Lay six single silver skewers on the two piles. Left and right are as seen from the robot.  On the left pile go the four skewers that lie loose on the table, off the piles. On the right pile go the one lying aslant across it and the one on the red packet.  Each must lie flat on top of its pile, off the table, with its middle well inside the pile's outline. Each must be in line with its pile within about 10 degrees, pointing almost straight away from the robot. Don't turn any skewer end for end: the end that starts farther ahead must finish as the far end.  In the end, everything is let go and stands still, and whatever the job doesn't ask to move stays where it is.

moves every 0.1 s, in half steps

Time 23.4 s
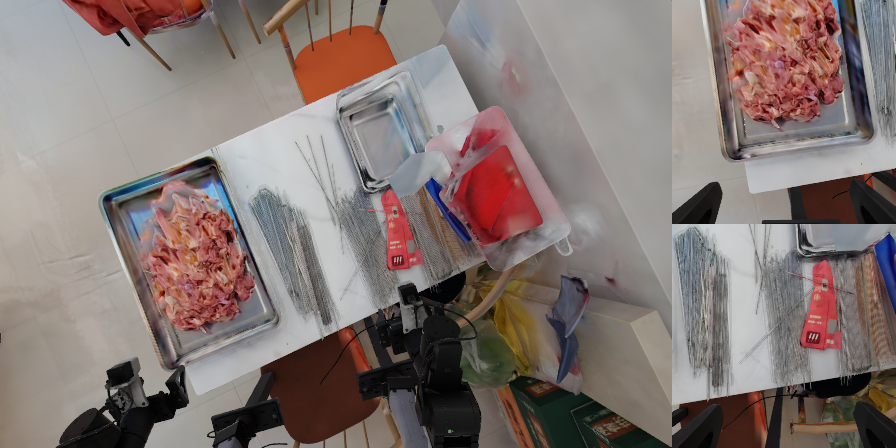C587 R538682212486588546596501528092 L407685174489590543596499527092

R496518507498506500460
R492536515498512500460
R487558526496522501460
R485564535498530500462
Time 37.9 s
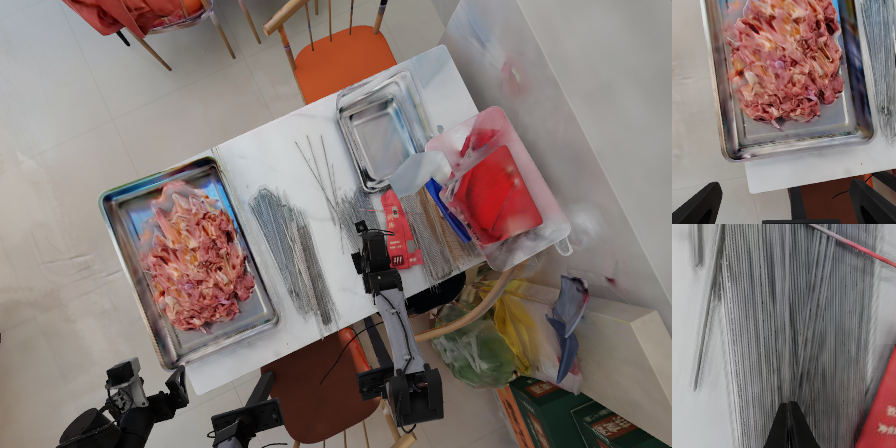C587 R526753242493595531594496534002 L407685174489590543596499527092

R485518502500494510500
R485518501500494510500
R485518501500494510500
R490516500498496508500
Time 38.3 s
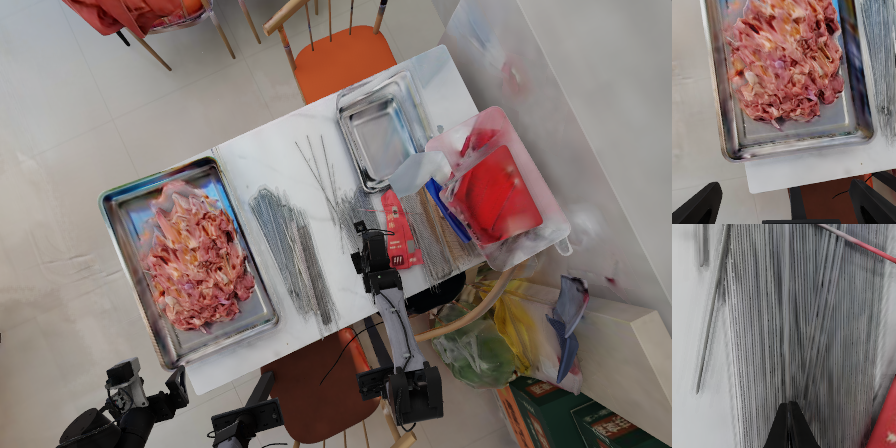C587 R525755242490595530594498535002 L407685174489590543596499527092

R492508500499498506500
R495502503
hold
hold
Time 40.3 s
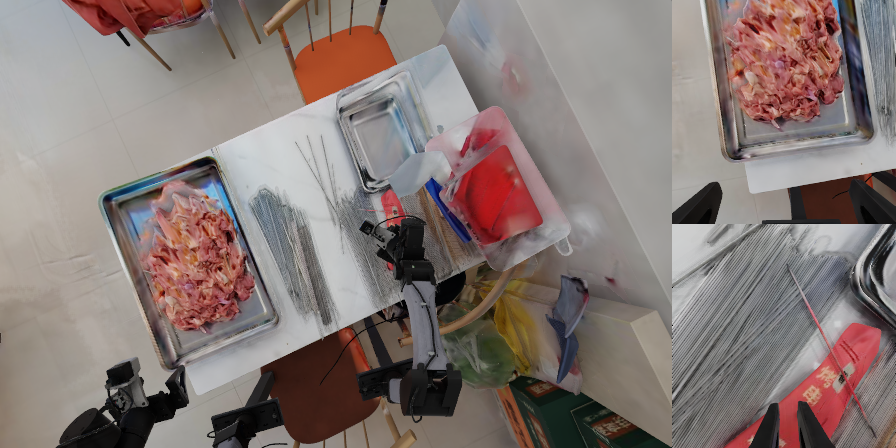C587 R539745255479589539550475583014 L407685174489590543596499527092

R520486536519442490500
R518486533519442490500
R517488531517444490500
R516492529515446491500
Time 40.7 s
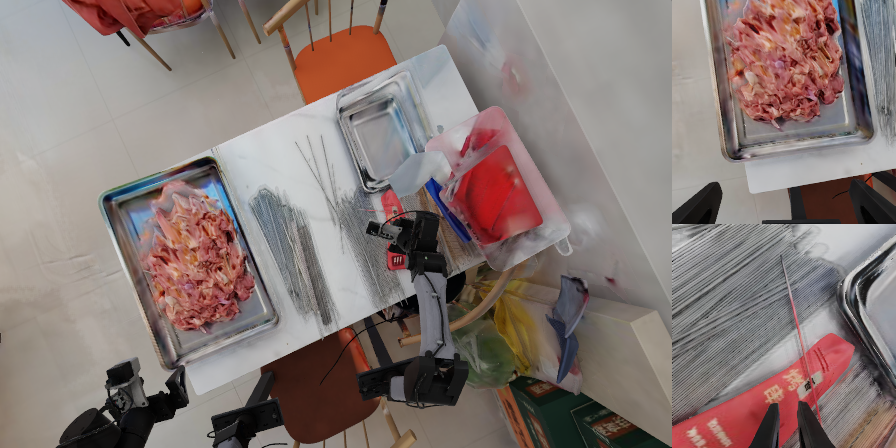C587 R545745261474587542526464590014 L407685174489590543596499527092

R504492516510460494500
R504496509505472497500
R502500507502480499500
R503500511500484500500
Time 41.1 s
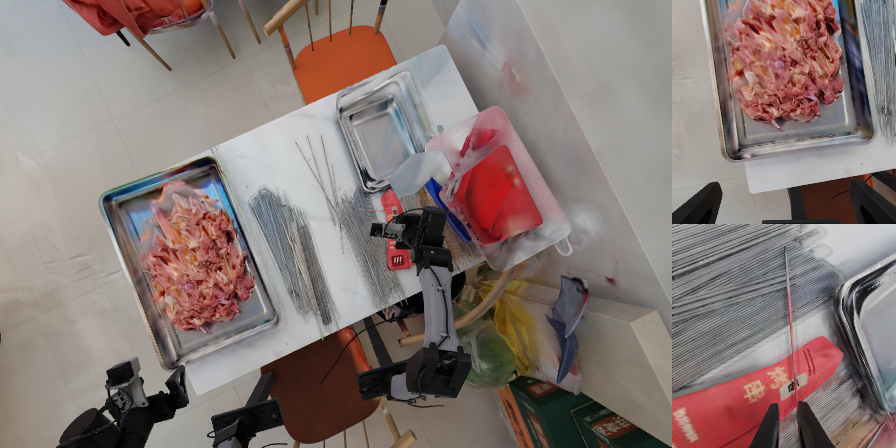C587 R547747263471586542512460591014 L407685174489590543596499527092

R506502510500488502500
R503498505500490502500
R501498502498490501500
R501498504498490501500
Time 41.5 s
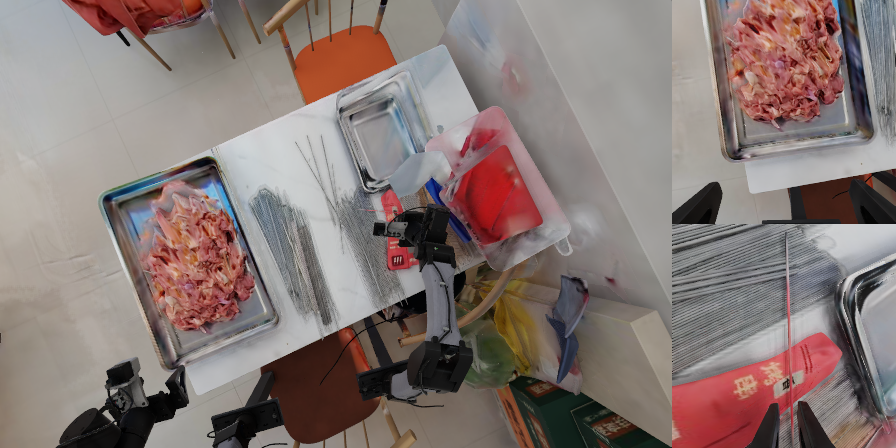C587 R549748265471586542508458591014 L407685174489590543596499527092

R500500506499490504500
R500502502497492503500
R498498500497494503500
R494494499497496503500
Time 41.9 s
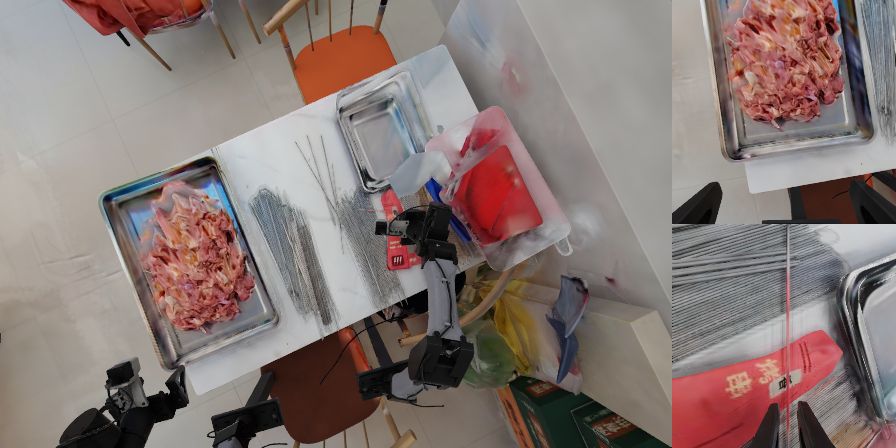C587 R550750266470586542505458590014 L407685174489590543596499527092

R492490498
R492490498
R492490498
R493490496
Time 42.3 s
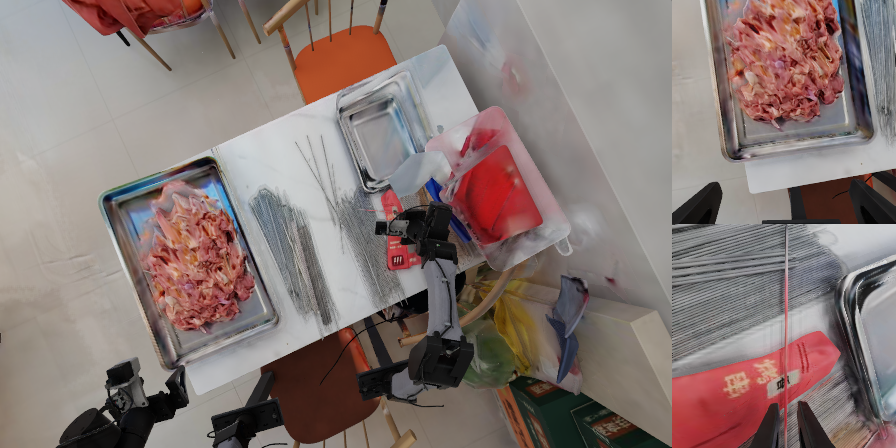C587 R550749267469585542504457590014 L407685174489590543596499527092

R493492496
R495498495
R497500495
hold
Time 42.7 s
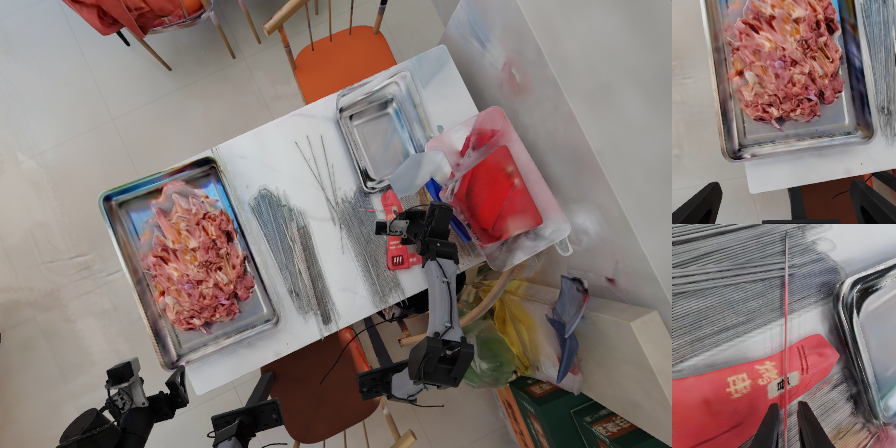C587 R549748266468585541505458591014 L407685174489590543596499527092

hold
hold
hold
R500514506
R499526512500502500500
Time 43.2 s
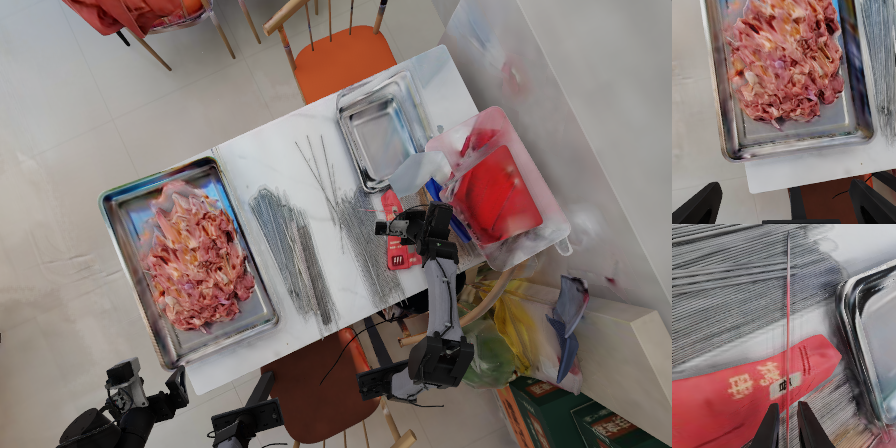C587 R549749266468586540505459591014 L407685174489590543596499527092

R499524512
R501522515
R501514521506504500500
R502510523509504498500
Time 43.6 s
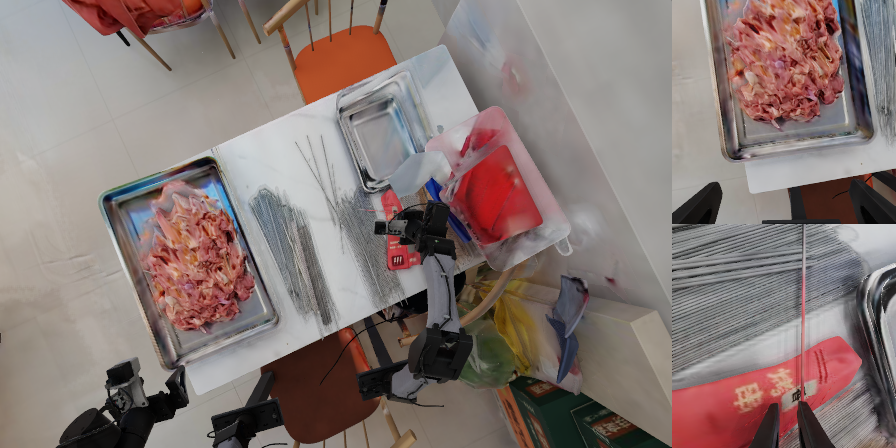C587 R549754266467587537505462592014 L407685174489590543596499527092

R501506521509504498500
R501508521507504498500
R501512519506504500500
R504514517504504499500
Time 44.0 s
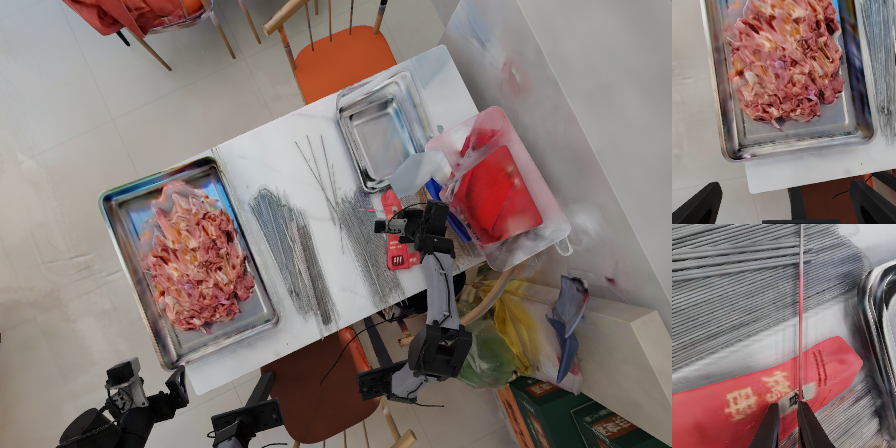C587 R549755267467586538505461592014 L407685174489590543596499527092

R503510519504504499500
R501512519504504499500
R501512515
R501512511
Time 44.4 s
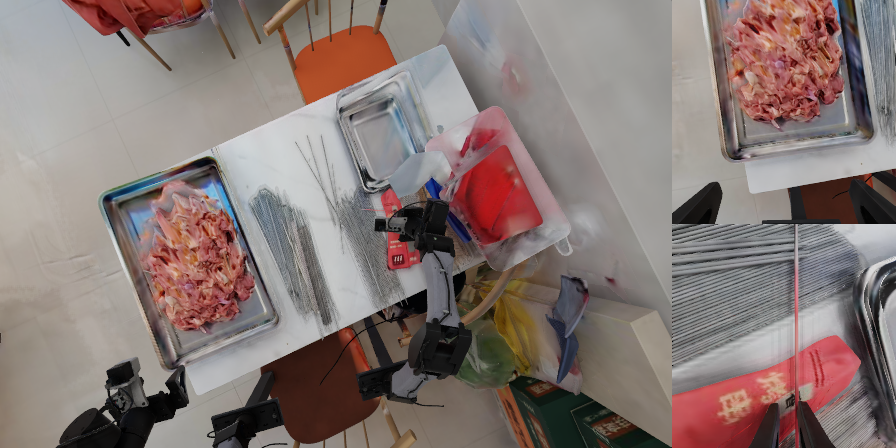C587 R550756268467586539505460592014 L407685174489590543596499527092

R501510511
R502510509
R502510509
R502510507
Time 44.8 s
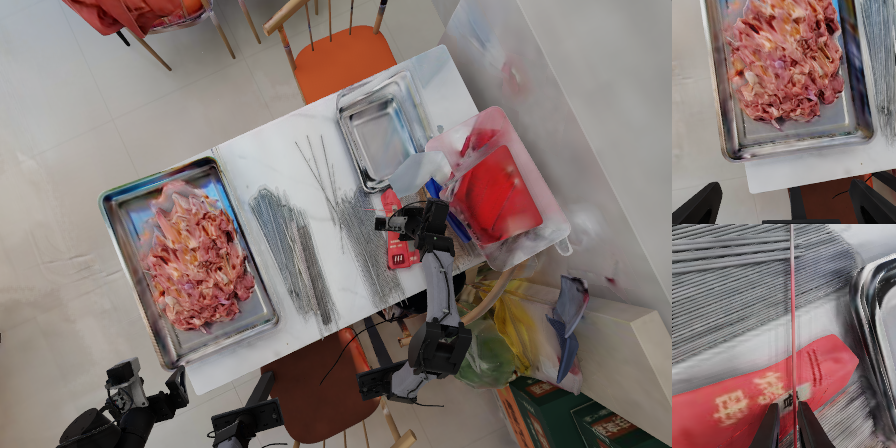C587 R550756269468586540506459591014 L407685174489590543596499527092

R501510502
R502510500
R501510496
R501508494
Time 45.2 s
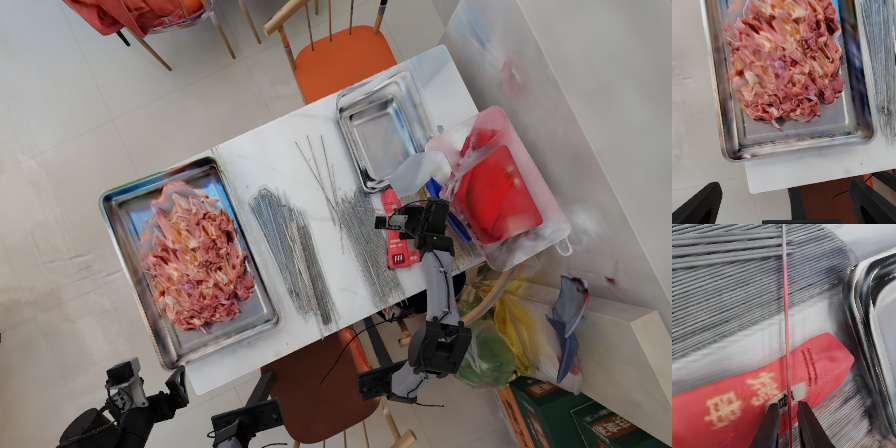C587 R550756270468585542507458590014 L407685174489590543596499527092

R500508494
R500508492
R500508492
R500508492
R500508492
R499506496497500497495
R500506500496500499495
R500504500498500500493
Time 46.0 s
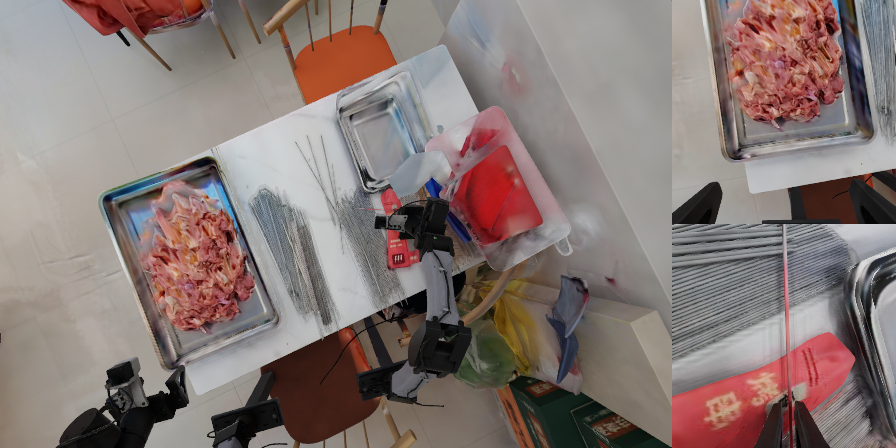C587 R550756270468585542507458590008 L407685174489590543596499527092

R498502500498500500494
R500500500498500500495
hold
R498480500
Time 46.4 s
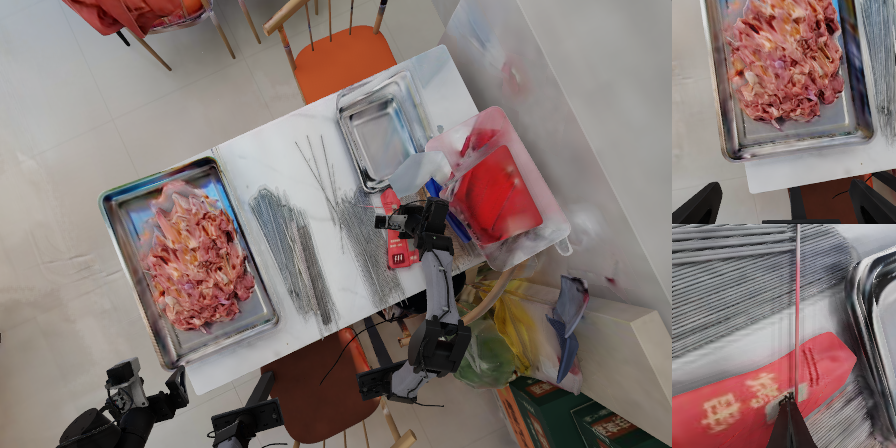C587 R550757271468585542507458590000 L407685174489590543596499527092

R498462500
R500444500
R498426501
R497430505
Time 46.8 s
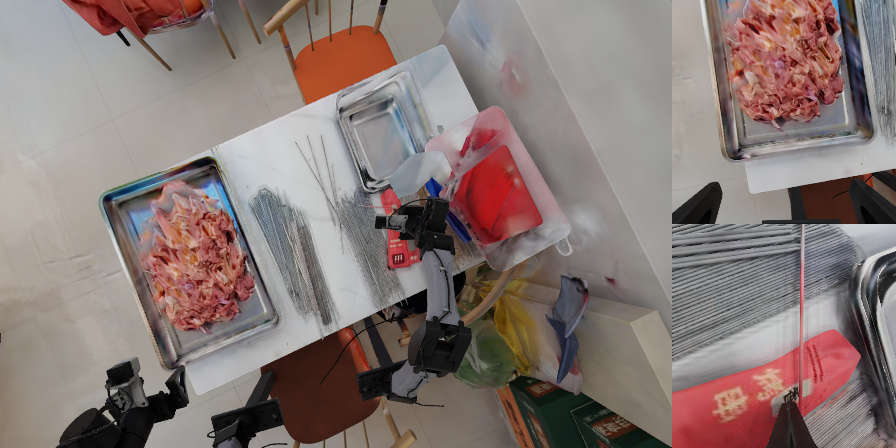C587 R550756269469587539507461592000 L407685174489590543596499527092

R498434510506498500500
R498440510508498500500
R497440514510498500500
R496440516512498501500
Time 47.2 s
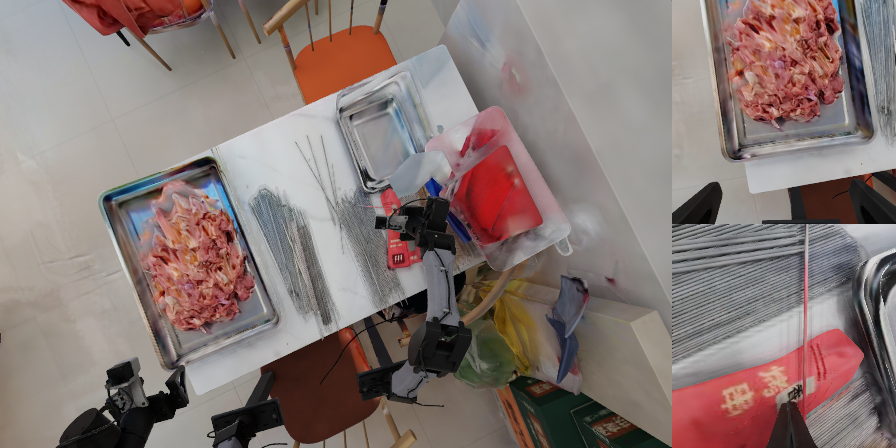C587 R550755268469588537507464593000 L407685174489590543596499527092

R498438518513498499500
R496444516513498499500
R497450512510498500500
R498462508508498500500
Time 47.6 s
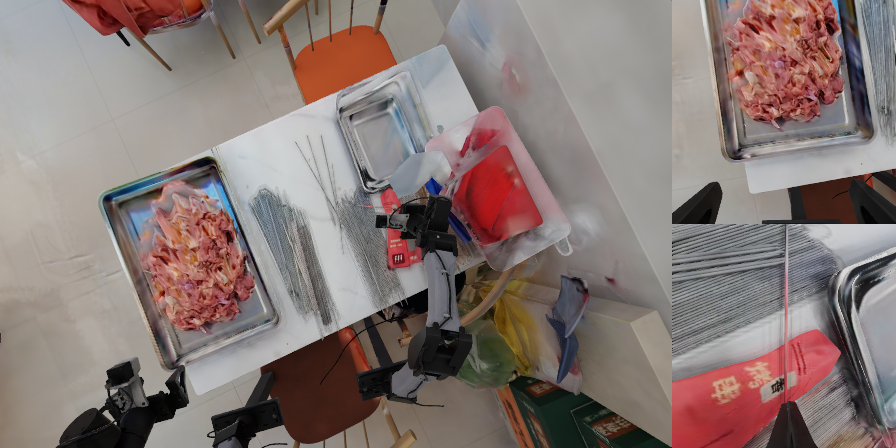C587 R550749270469586540507460591000 L407685174489590543596499527092

R499480506
hold
R499506498
R498506500
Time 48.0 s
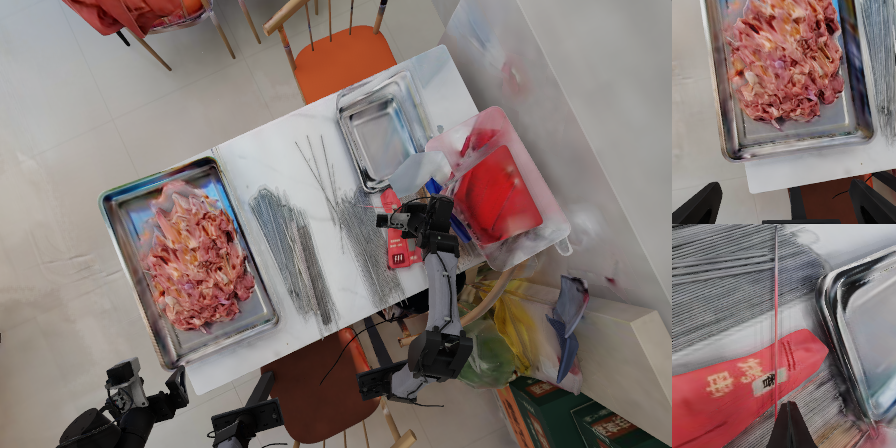C587 R550747271469586541507459591000 L407685174489590543596499527092

R498506500
R498506500
R498504500
R498504500
R498504500
R498504500
R500506500
R488510499499506489513
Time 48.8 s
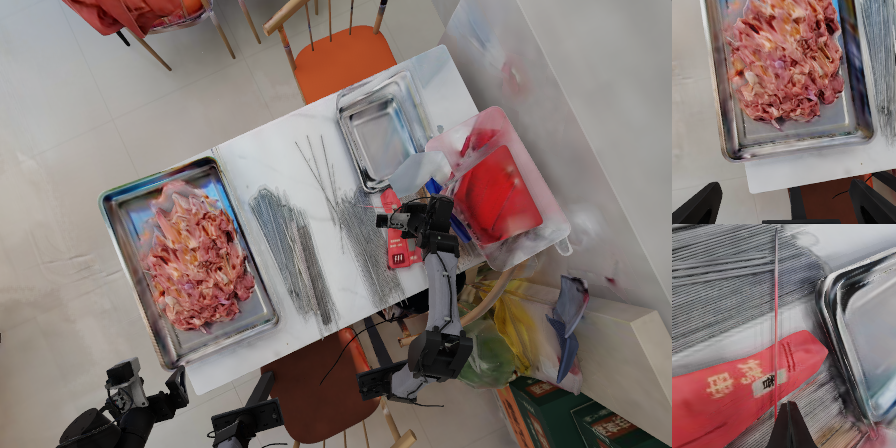C587 R550747271469586541506459591001 L407685174489590543596499527092

R475514500499512477513
R467520498498518467509
R469518501499524461500
R483506510505530456500
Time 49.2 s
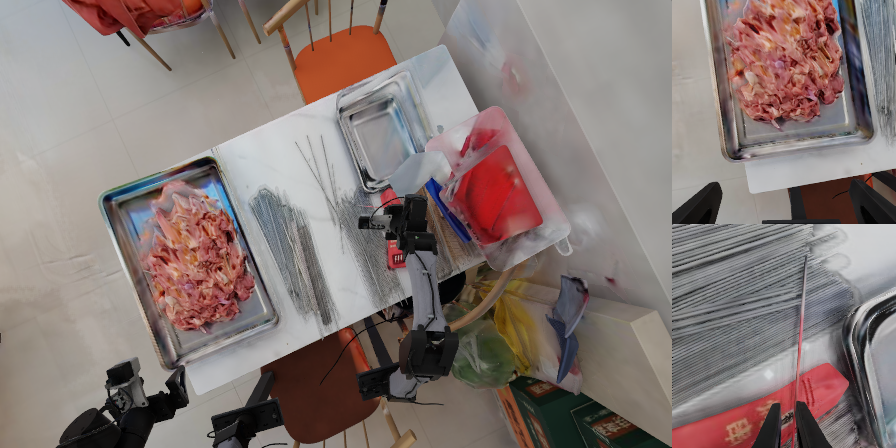C587 R540752269480591537502462593012 L407685174489590543596499527092

R499498514507532454500
R513494514509530463500
R517494513508528467500
R519494513509526471500
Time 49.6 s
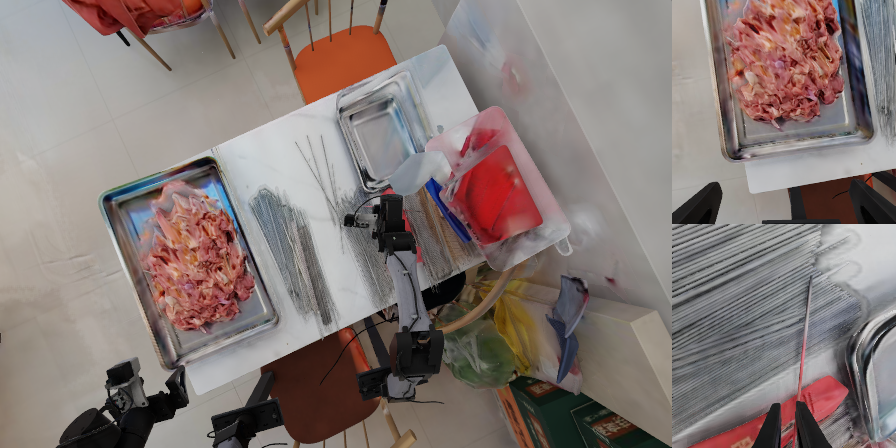C587 R536753269497592538503462592012 L407685174489590543596499527092

R516496512509524471500
R509496513508522475500
R507500514508520475500
R509502515508520475500
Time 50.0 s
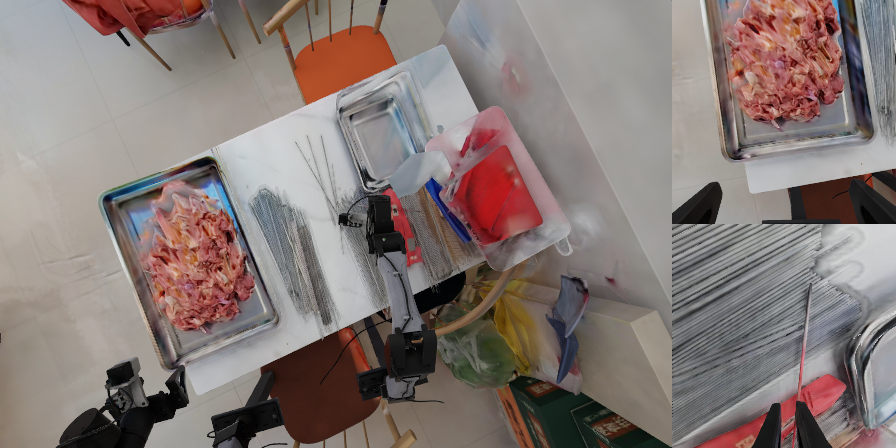C587 R534752269507592539504460592012 L407685174489590543596499527092

R513504516506520477500
R516508512505518481500
R521514507502516484500
R524520502499514487500
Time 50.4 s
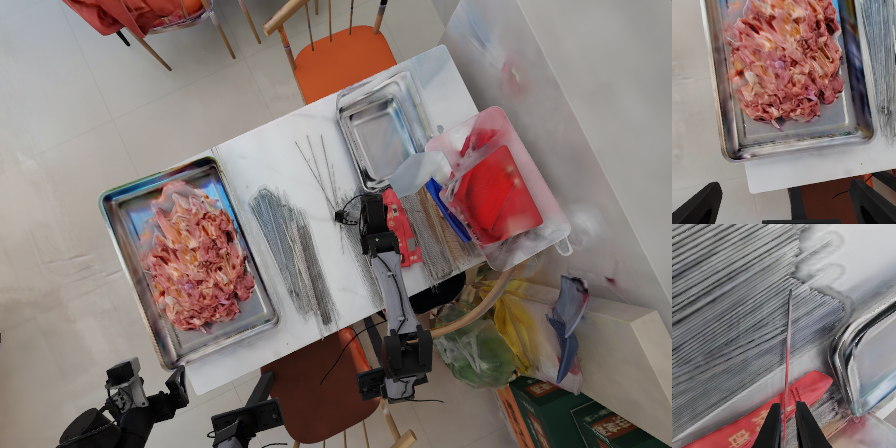C587 R533750271512590542505457590012 L407685174489590543596499527092

R522522501499512489500
R520522501499510489500
R516518500498508491500
R512508503500506494500
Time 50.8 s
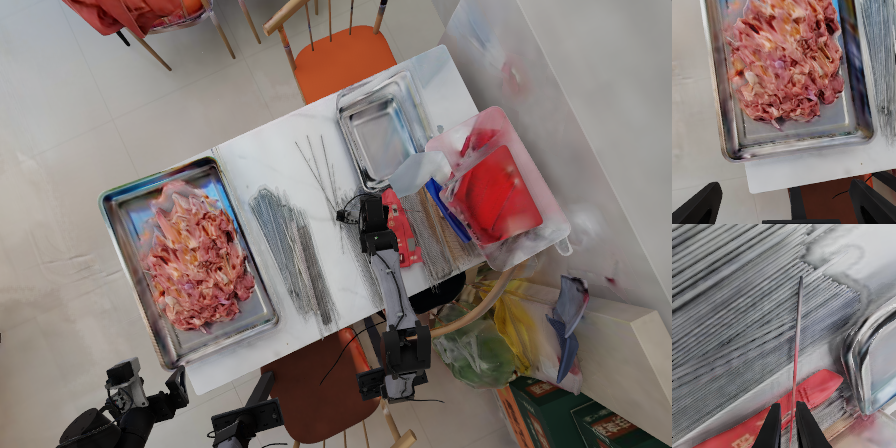C587 R535753270518590540506458591012 L407685174489590543596499527092

R505500503
R503496503
R500498500
hold
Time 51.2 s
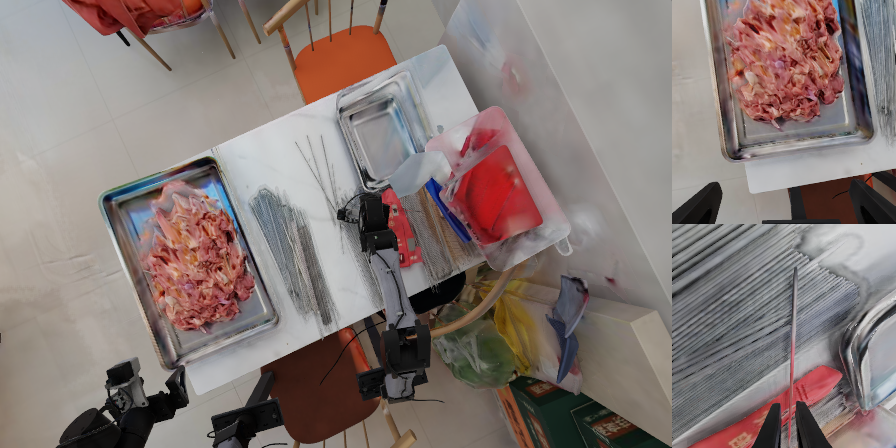C587 R536753271519589540507458590012 L407685174489590543596499527092

hold
R498508508500496500500
R497516512
R496522516500494500500
R497518514500494500500
R496514516502494500500
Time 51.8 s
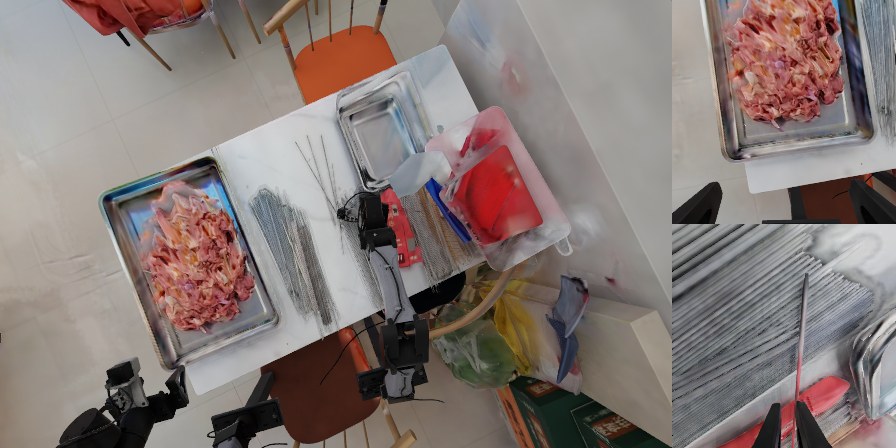C587 R536756272520590539507459591012 L407685174489590543596499527092

R498508518504494501500
R497510520503494503500
R497514520503494503500
R497514522505494503500
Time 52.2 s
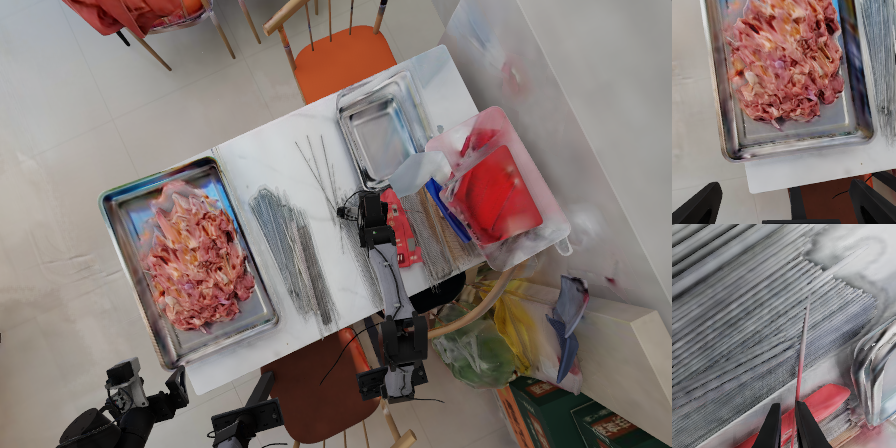C587 R536758273520590539506459591012 L407685174489590543596499527092

R496512517505494503500
R497510514504494501500
R496510509
R498510508
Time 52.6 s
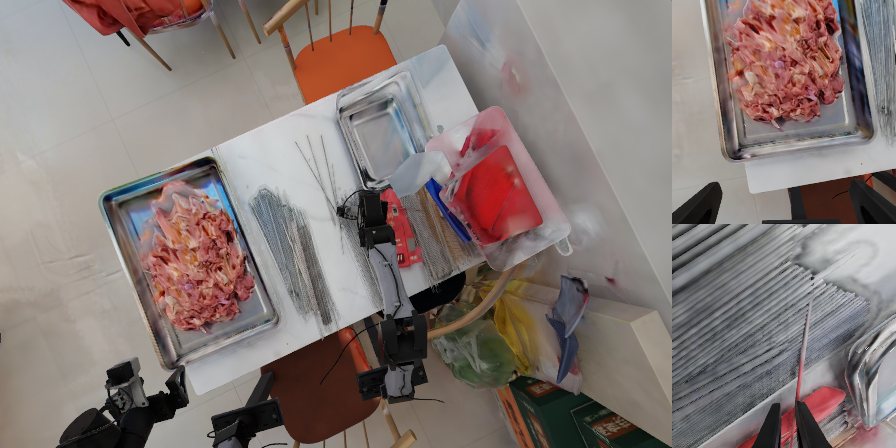C587 R536758274519589540506458590012 L407685174489590543596499527092

R498510508
R498510508
R497510505
R498510501
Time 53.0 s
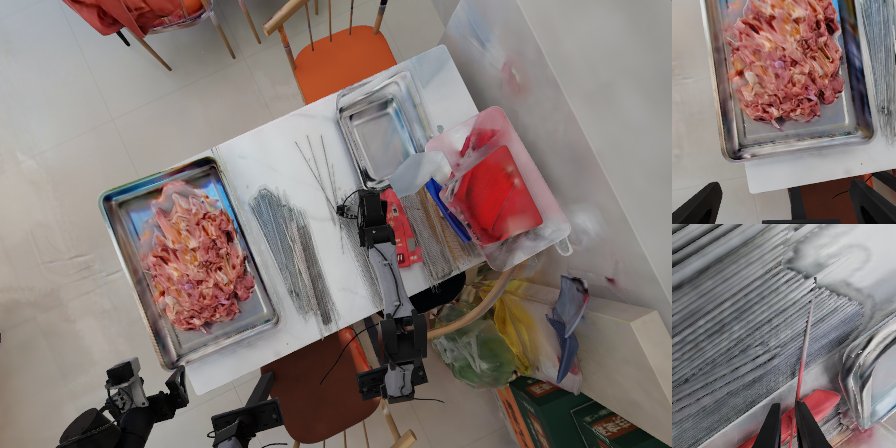C587 R535758275519589542505456590012 L407685174489590543596499527092

R499508498
R497508495
R498508493
R498508493
R498508493
R498508493
R498508493
R498508493
R499498496
R499490496
R496488499496504501500
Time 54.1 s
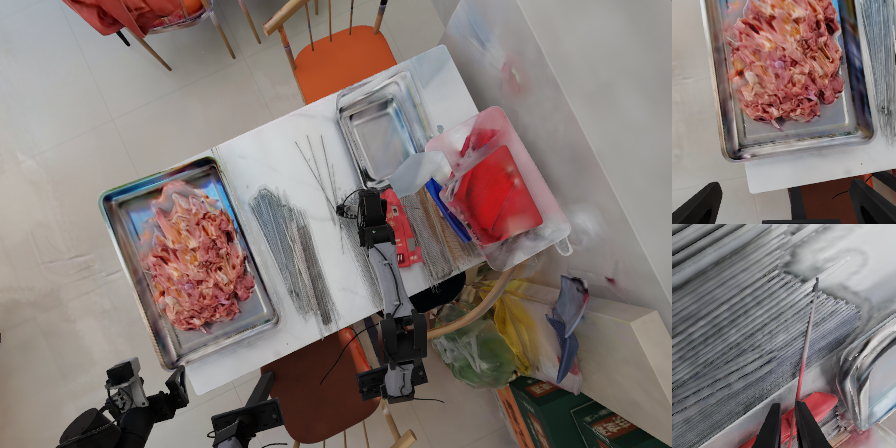C587 R535758276518589543504456590012 L407685174489590543596499527092

R493486504496508501500
R490488508494510499500
R493490504495514497500
R494490499497512497500
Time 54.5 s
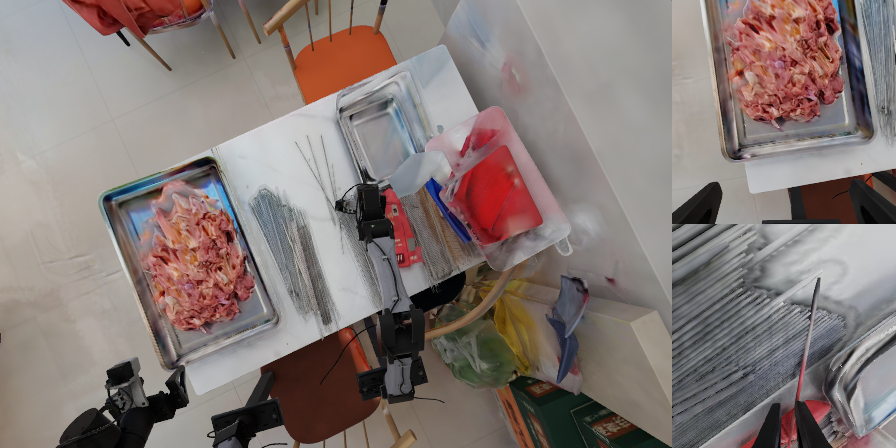C587 R534758278518589541507457590012 L407685174489590543596499527092

R498488491497510495500
R502488490497508495500
R504488491498506493500
R503482497500506494500
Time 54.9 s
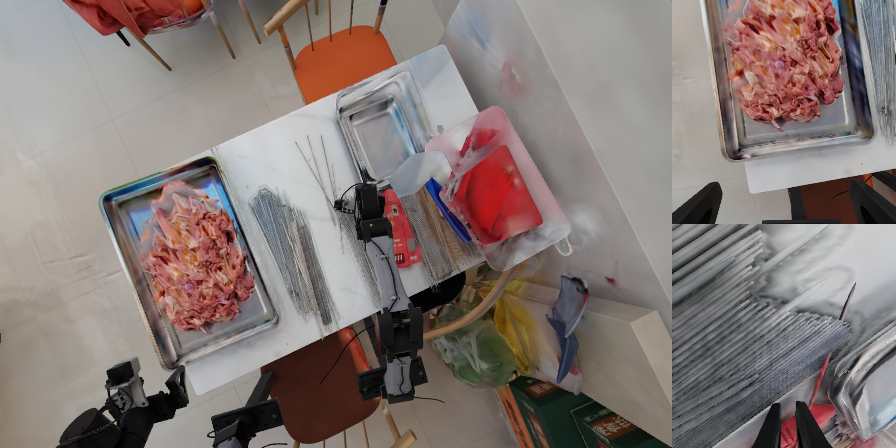C587 R533759278519590539508459591012 L407685174489590543596499527092

R503484497500506494500
R502484499501506494500
R504486501503504497500
R505486503
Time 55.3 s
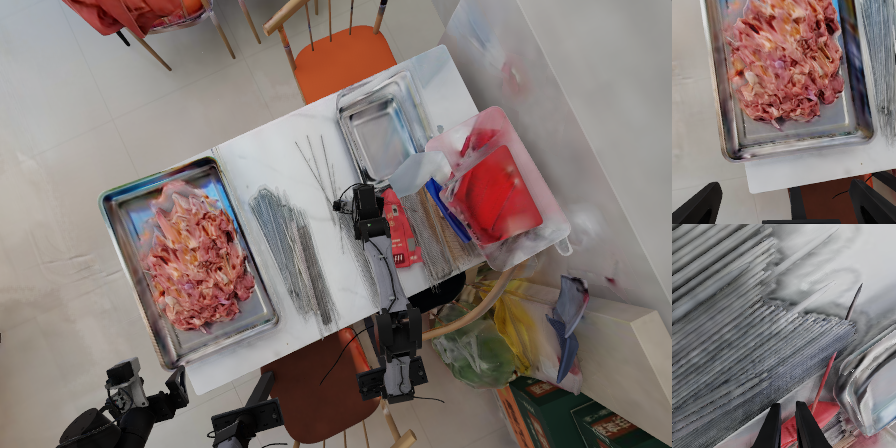C587 R533758277520590537509460591012 L407685174489590543596499527092

R505486505
R505486505
R504486507
R502486507
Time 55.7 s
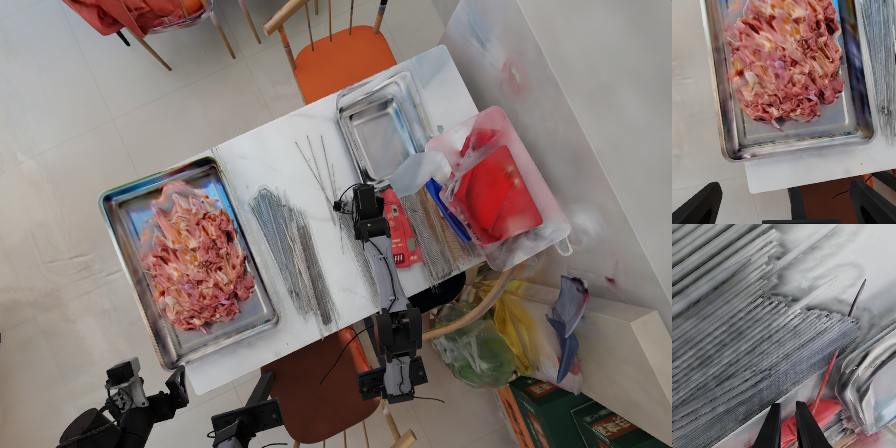C587 R533758276521590537510460591012 L407685174489590543596499527092

R502488507
R500476498505500505500
R499466489506502510500
R497450479506504516500
R493436469509504523500
R495434472510504527500
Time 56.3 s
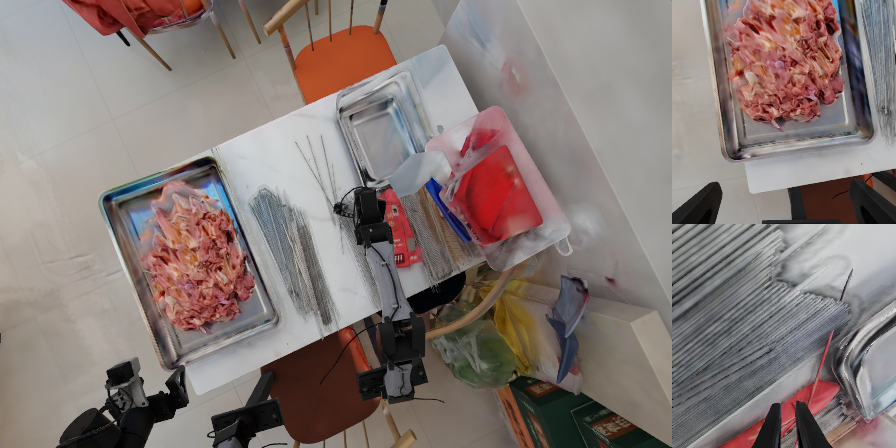C587 R533753273519591538513459590012 L407685174489590543596499527092

R499442473510504527500
R498466485507502522500
R494484492504500516500
R490494498505498514500
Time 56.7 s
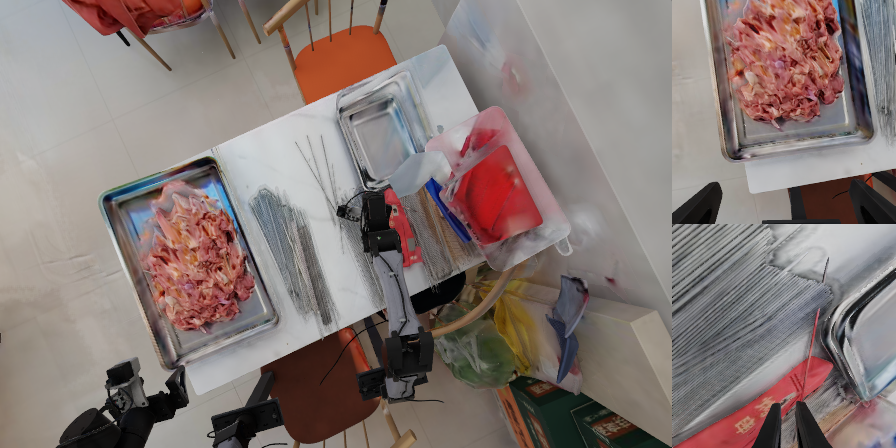C587 R534748271514591540517458589012 L407685174489590543596499527092

R490496498503498511500
R492494500504498509500
R493488504506498510500
R495488505506498508500
